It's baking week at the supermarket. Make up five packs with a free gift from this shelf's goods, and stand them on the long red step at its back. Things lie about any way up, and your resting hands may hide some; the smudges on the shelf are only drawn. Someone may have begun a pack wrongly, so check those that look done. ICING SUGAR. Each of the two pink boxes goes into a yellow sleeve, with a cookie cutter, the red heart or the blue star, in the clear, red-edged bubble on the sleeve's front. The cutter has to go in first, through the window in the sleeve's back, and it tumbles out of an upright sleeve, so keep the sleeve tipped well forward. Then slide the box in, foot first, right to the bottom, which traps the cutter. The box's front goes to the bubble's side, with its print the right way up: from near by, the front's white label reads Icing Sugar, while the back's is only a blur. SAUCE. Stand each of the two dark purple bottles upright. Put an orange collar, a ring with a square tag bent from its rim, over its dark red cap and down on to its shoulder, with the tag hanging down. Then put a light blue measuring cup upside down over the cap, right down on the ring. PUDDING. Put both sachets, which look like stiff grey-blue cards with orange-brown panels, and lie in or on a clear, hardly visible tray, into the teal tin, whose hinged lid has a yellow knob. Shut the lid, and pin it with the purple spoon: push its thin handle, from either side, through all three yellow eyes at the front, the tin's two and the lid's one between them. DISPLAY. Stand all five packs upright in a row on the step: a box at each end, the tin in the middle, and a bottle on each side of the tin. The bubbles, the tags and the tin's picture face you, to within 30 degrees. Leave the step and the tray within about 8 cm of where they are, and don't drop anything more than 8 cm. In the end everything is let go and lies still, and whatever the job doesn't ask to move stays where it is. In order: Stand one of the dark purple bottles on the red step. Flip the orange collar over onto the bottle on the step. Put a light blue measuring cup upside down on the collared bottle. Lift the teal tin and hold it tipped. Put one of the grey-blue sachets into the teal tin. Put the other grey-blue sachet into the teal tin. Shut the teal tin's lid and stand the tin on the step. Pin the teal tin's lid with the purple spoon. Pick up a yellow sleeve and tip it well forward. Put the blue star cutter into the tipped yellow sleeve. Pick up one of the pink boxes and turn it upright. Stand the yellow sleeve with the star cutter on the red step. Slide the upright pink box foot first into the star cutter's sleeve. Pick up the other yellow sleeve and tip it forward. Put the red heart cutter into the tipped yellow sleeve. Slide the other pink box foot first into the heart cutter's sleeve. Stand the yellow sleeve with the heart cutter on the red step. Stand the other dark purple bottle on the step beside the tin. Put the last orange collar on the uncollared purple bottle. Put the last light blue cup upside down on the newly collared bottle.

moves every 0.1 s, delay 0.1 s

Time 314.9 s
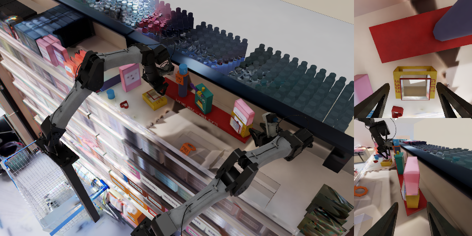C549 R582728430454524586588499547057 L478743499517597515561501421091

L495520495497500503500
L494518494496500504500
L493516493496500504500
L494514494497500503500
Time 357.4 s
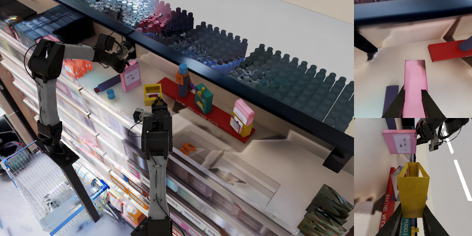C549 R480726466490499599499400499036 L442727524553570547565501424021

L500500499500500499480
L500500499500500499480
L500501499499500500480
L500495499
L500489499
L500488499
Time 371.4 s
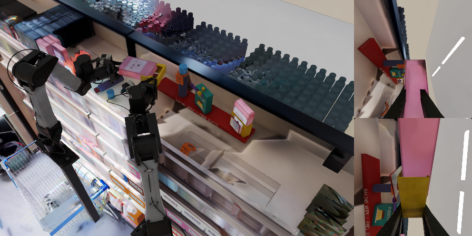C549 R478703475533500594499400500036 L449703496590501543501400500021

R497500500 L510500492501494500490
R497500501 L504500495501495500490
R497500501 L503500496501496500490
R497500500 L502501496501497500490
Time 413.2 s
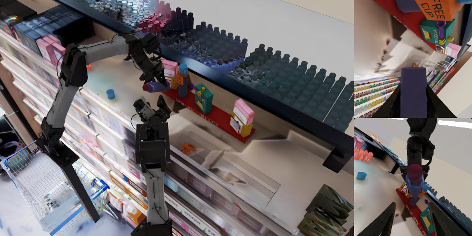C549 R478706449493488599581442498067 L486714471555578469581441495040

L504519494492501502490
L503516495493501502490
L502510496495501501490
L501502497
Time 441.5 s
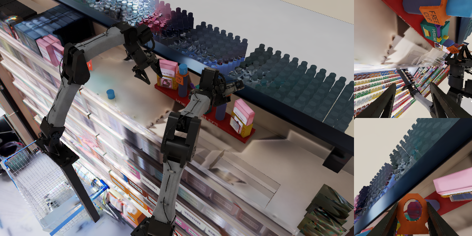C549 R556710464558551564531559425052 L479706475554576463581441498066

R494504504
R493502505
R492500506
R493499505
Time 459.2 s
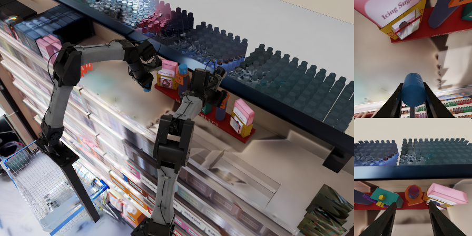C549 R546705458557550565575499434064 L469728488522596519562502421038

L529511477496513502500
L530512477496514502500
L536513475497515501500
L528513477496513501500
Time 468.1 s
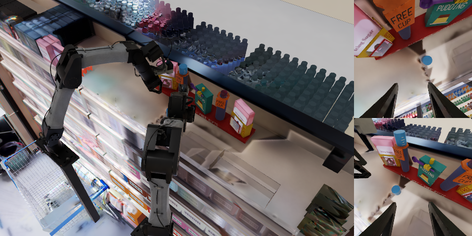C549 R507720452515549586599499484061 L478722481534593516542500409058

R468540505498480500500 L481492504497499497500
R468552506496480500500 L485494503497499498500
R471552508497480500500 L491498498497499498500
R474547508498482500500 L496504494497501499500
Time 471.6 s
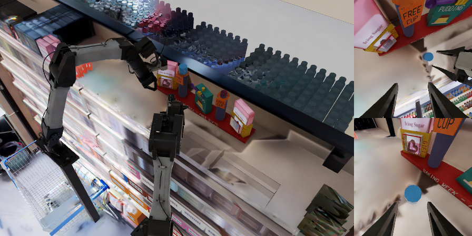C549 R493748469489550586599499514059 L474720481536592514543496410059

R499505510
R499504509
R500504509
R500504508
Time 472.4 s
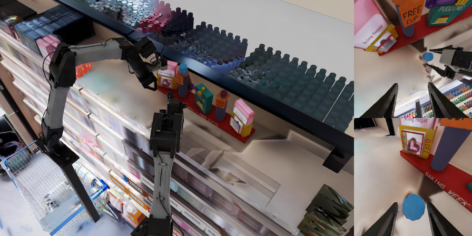C549 R492751474488550586599499515059 L474720481536592514543496410059

R501502502
R502501501
R502500501
R503501500
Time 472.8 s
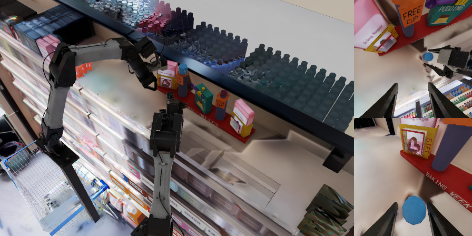C549 R492751474488550586599499515059 L474720481536592514543496410059

R502501500
R502501500
hold
R501501500500501501495
R501501500500501501495
R501501500500501501491
R501500500500501501491
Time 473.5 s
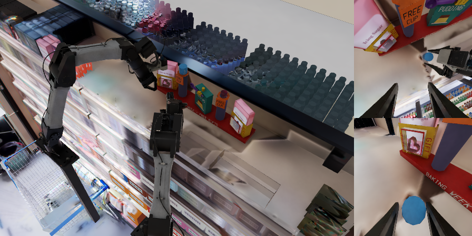C549 R492752474488550586599499514051 L474720481536592514543496410059

R501499500501501500491
R501499500501500500491
R500499500500500500491
R500500499500500500491
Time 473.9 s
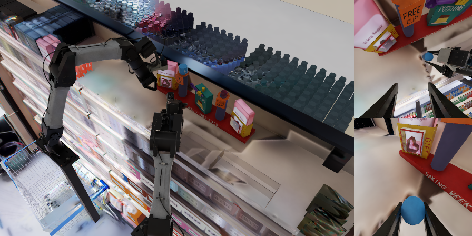C549 R492752474488550586599499514039 L474720481536592514543496410059

R500500500500500500491
R500500499500500500495
R500500499500500500495
R500500499500500500495
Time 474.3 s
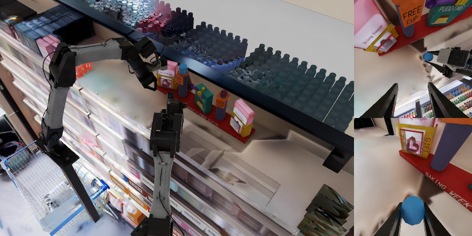C549 R492752474488550586599500514039 L474720481536592514543496410059

R500500499500500500506
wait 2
R500498500 L498499501
R500496500 L496498501
R500479501 L480488507501498497500
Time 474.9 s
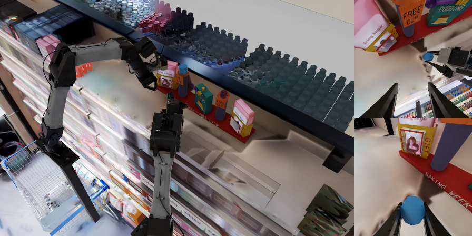C549 R492751474488550586599499514039 L474720482536592514544496410059

R500463501501500500500 L465477511503496495500
R500448501 L461468513504495494500
R500435503504500500500 L467463512504496492500
R500436507507500499500 L483476504502499494500
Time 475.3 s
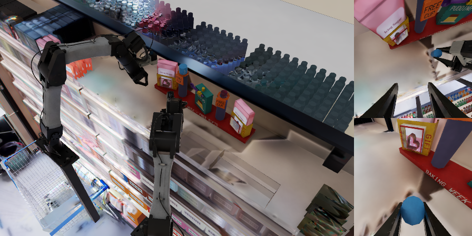C549 R492749472488556582599501514039 L461713487538590521551498414059

R500441509508500499500 L494492498500502497500
R500451507506500499500 L502501495499503499500
R500463504505500500500 L504502494498503499500
R500465505506500499500 L504500495499503499500
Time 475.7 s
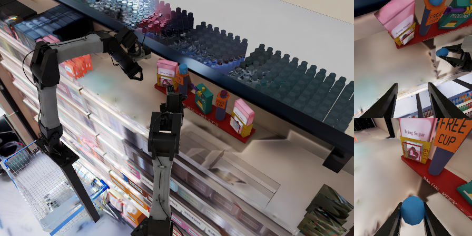C549 R492742473488555583599501513039 L458711488539589522552498415059

R501465506506500499500 L504500495499503499500
R502464506507500498500 L504500496499503499500
R509451504507501494500 L503500497
R517438502508503490500 L502500498
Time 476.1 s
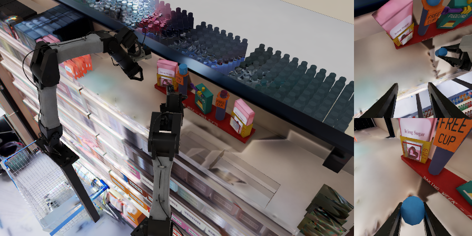C549 R493741472490556582599500513039 L459711487541589520550497414059

R518435502509503489500
R523430502510503487500
R526433499507503485500
R531433497506504484500
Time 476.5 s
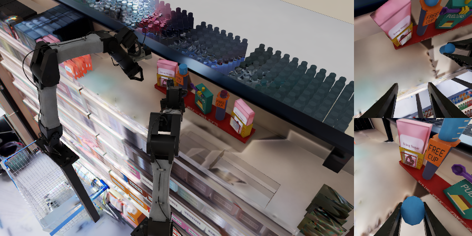C549 R495731471495555584599491511039 L459711487541589520550496413059

R529438499508503486500
R533436499508504485500
R536438496506504484500
R540437495505505483500
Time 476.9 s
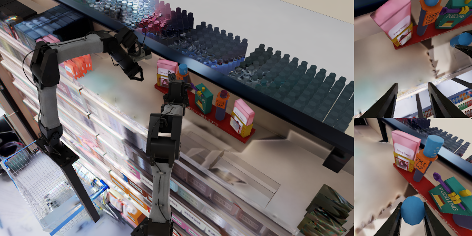C549 R502722470504555584597479509039 L459711487541589520550496413059

R533441497506504486500
R535441497506504485500
R538444495504504484500
R545443494503504482500
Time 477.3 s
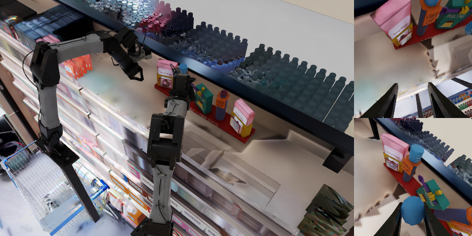C549 R511714470513554583595468506039 L459711487541589520550496413059

R537447495504503486500
R539447495504503485500
R540450494502503484500
R547450494502504483500
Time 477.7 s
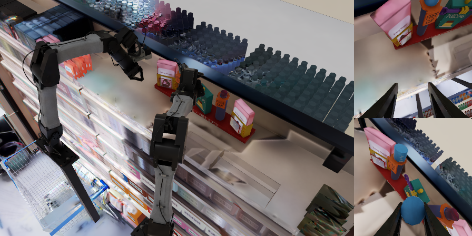C549 R521707469522554581590457504039 L459711487541589520550496413059

R539457495503504486500
R541467495500504486500
R540476495497504487500
R543477497497504487500
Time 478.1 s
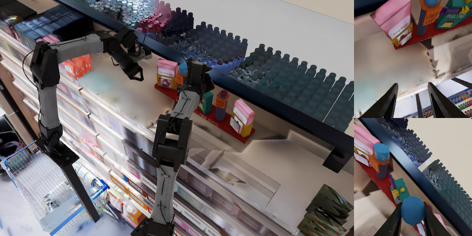C549 R534697468532550580584445500039 L459711487541589520550496413059

R540486497497504488500
R532500497496503491500
R524507498496502493500
R520508498497502495500
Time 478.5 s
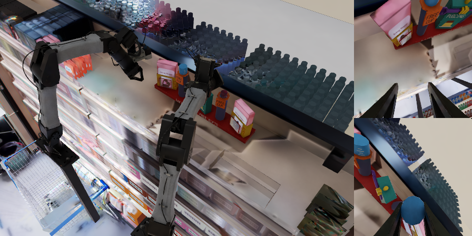C549 R541698468538550578579439501039 L459711487541589520550496413059

R519504498498502496500
R517500498500502496500
R514500499500501497500
R511503499
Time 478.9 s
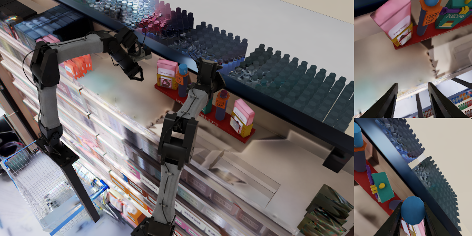C549 R544699468539550577578438500039 L459711487541589520550496413059

R510508498500501498500
R509510498
R509513496
R508512495497501499500
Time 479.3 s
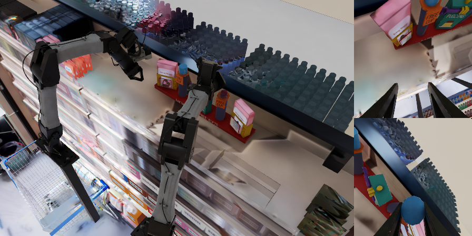C549 R544700469540548579578437499039 L459711487541589520550496413059

R508509495
R508509495
R508509495
R508508495
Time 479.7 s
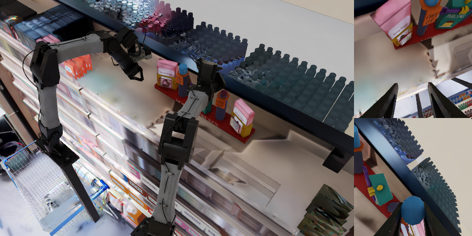C549 R544701469540548578578437499039 L459711487541589520550496413059

R508506496
R506504497
R503502499
hold
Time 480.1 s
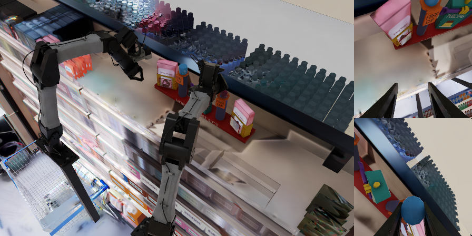C549 R546701468541548577577436499039 L459711487541589520550496413059

hold
hold
hold
hold
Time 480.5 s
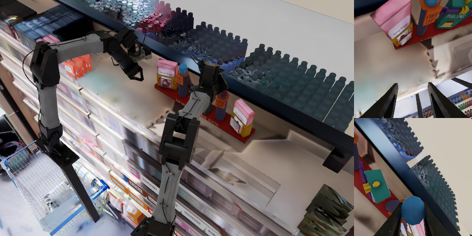C549 R546702468541549577577436499039 L459711487541589520550496413059

hold
R498501500
R498503500
R498506500500501501500
R498507501
R498508501
R497509501
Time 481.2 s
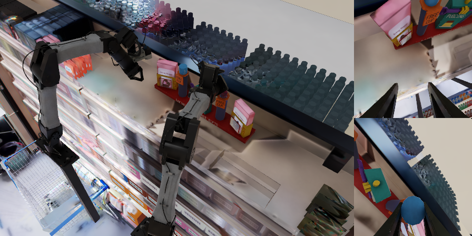C549 R546704468541549577577436499039 L459711487541589520550496413059

R497507501
R499504500
R502501500
R502500500
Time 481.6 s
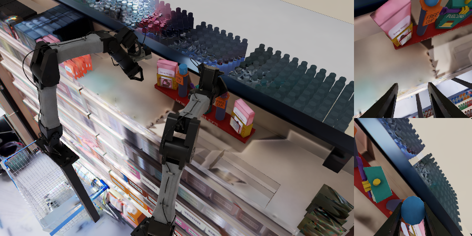C549 R546706468541549576577436500039 L459711487541589520550496413059

R504499499501501501500
R505500499
R504499499
hold
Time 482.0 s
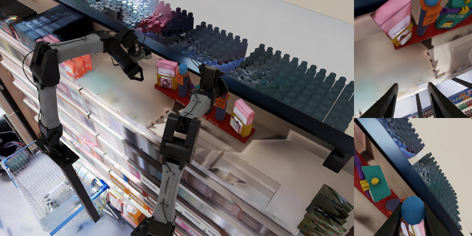C549 R548706467542550576577436499039 L459711487541589520550496413059

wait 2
R500500500501501502500
R500501500501502503500
R502501499505505509500
R504502499509509515500
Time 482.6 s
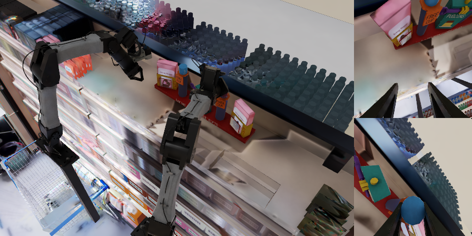C549 R548706467542550576578438497039 L459711487541589520550496413059

R506502499511512519500
R507503498512513521500
R506503499512513522500
R506503499513513522500
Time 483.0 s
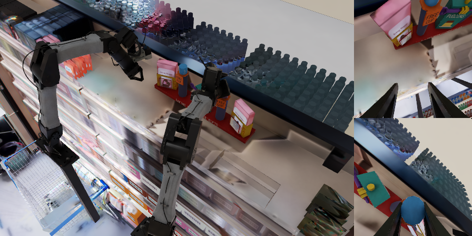C549 R551706467543549576587456479039 L459711487541589520550496413059

R505504498512512522500
R505504498512512522500
R504504498511511521500
R503504499511511520500
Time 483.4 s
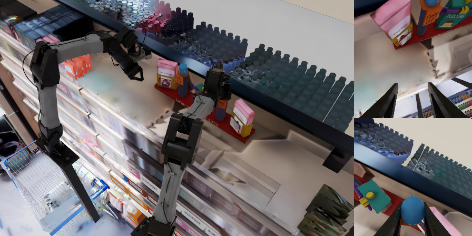C549 R552706466543549576590475465039 L459711487541589520550496413059

R502505499510510518500
R502505499509510517500
R501506499507508514500
R501507499506506511500
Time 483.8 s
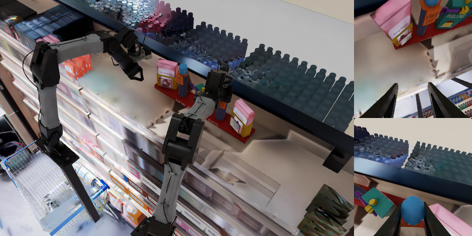C549 R553707466543549576589492455039 L459711487541589520550496413059

R498507501503503507500
R495508502501501504500
R495506501
R495504501
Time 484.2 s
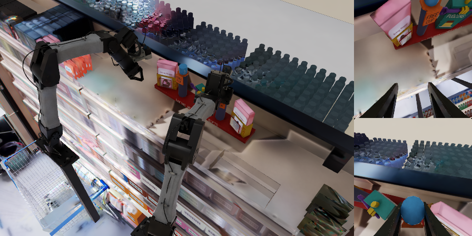C549 R553709466542549576588498452039 L459711487541589520550496413059

R496503501
R496501502
R496501502
R496501502
R496501502
R497501501
R498500501
hold
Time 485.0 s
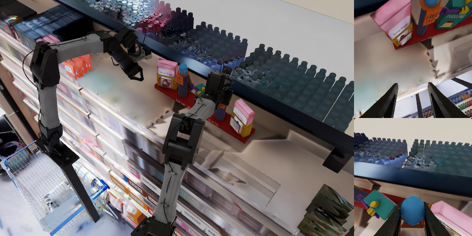C549 R553709466542549576588499452039 L459711487541589520550496413059

R499500500500500500516
R499500500500500500516
R499500500500500500510
hold
